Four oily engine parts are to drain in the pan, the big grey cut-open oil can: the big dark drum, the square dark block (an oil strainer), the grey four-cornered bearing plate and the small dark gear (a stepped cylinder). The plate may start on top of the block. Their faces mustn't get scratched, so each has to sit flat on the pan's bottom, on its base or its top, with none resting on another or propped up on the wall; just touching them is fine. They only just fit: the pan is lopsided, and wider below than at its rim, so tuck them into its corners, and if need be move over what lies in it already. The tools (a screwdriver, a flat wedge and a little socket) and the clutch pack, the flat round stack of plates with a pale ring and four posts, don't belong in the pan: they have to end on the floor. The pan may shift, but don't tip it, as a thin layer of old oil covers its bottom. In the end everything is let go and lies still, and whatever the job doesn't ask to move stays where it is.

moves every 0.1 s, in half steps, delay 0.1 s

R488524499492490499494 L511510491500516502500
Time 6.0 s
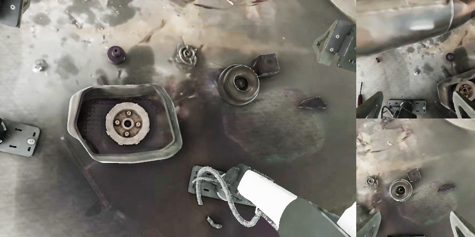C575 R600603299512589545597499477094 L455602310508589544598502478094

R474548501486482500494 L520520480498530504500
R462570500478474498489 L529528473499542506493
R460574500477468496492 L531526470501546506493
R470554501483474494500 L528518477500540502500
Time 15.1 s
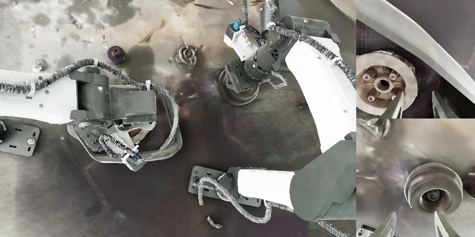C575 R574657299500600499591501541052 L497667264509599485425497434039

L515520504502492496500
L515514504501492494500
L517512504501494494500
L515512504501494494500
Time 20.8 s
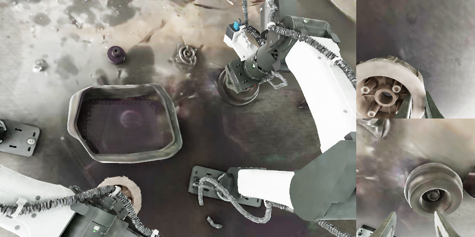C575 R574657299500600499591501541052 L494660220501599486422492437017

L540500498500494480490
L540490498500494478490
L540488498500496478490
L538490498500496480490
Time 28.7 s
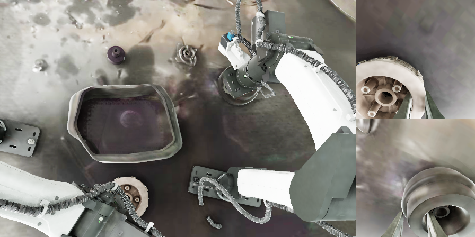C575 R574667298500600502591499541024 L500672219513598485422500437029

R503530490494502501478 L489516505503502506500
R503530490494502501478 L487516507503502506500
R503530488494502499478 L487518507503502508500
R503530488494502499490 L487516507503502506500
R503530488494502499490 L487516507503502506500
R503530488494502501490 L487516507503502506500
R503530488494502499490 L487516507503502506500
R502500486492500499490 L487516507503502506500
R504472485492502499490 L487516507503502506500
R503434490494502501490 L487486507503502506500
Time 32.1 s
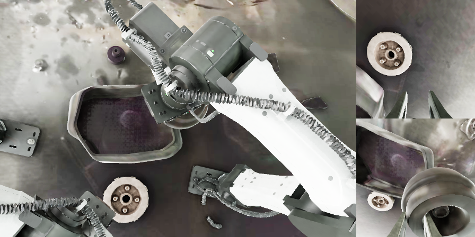C575 R522631275500600499590500544024 L491648219513599490438500422029

R447482474502510500490 L492490501500494500500
R451488475502512498490 L492490503
R455494477500512498490 L492490503
R451496477502510498490 L492490503
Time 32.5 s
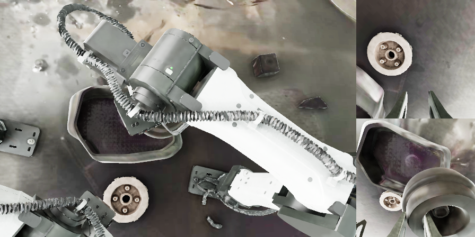C575 R513631270501600498590500543024 L491648219513599490438500422029

R464496482502508498490 L492490501
R473502491502508500490 L492490501
R480506498504508502490 L492490501
R480510500504506504490 L492490503
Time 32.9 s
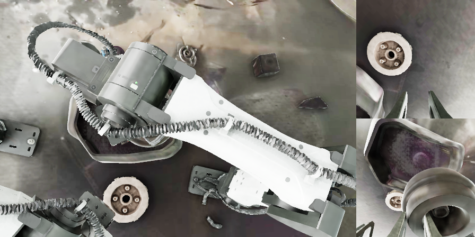C575 R507633267502600498591499542024 L491648219513599490439500421029

R480514500504504504490 L492490503
R484516498 L492492503
R492520499 L494492503
R494522501 L494492503
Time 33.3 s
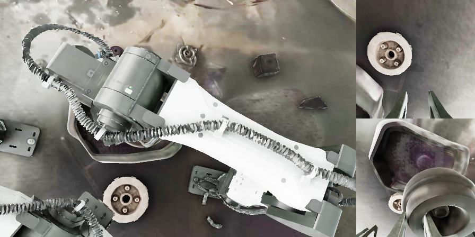C575 R505634267500600499591500542024 L491648219514599490439500421029

R498522500 L494492503
R498520500 L494492503
R496512500 L494492503
R496506500 L494492503
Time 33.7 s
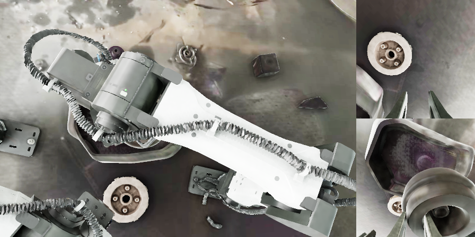C575 R505638267501600498591500541024 L491648219514599490439500421029

L496492502
L496494502
L496496502
L496498502
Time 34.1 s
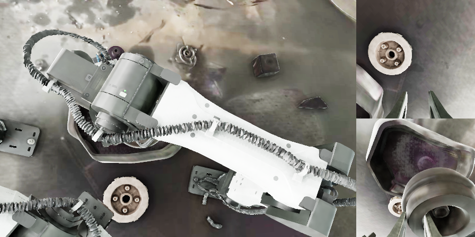C575 R505638267500600499591500541024 L491647219514598489440500420029

L496498502
L496498502
R502500504 L496498502
R502500504 L496498502
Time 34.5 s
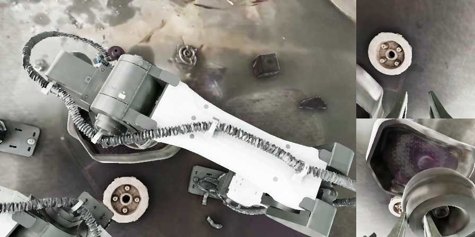C575 R505638266500600499591500541024 L490647219514598489440500420029

hold
hold
hold
R502500504
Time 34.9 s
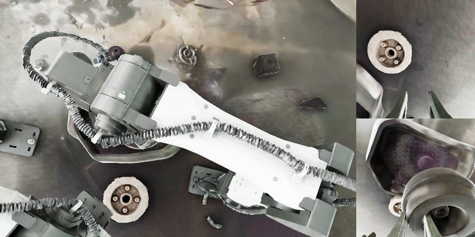C575 R505638266500600499591500541024 L490647219513599490440500420029

hold
L502498498
L504498498
L502498498
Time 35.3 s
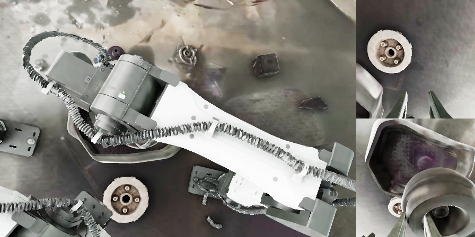C575 R505638267501600499591499541024 L490647219513599490440500420029

R501520506
R503540512
R501558510
R499562510
R493564511503498506490
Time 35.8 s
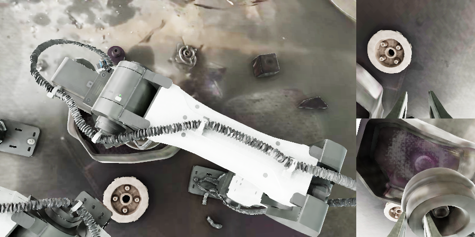C575 R507648266504600498592497540024 L490647219513599490440500420029

R489564511503496508490
R487560511503496508490
R487556511503496508490
R487538511503498506490
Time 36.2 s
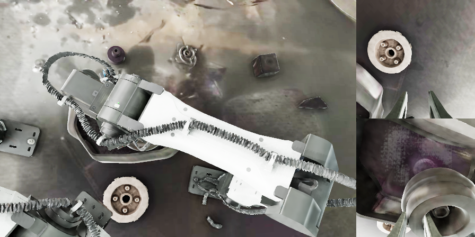C575 R507658266503600498591498541024 L490647219514599490440500420029

R501530506
R510520499
R514514498
R518502496
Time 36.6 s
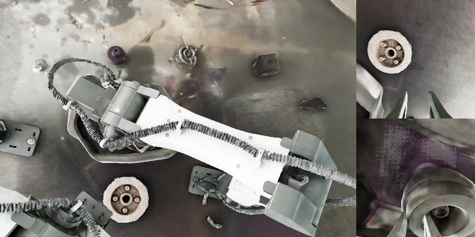C575 R509663265505600498591497541024 L490647219514599490440500420029

R514490498503498508490
R514486498503498508490
R516482498503498508490
R510488501503498508490
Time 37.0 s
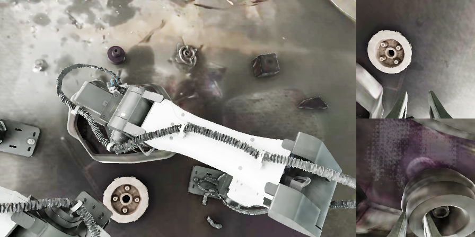C575 R511664264504600498591497540024 L490647219514599490440500420029

R506496501503498506490
R504500502503498506490
R500496504503498506490
R498494504503498506490
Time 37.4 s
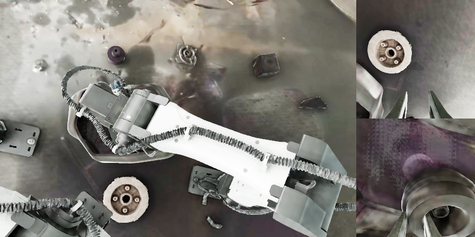C575 R512665264503600498591498540024 L490647219514599490440500420029

R498494504
R498494504
R498494504
R498494504
R498494504
R498494504
R498494504
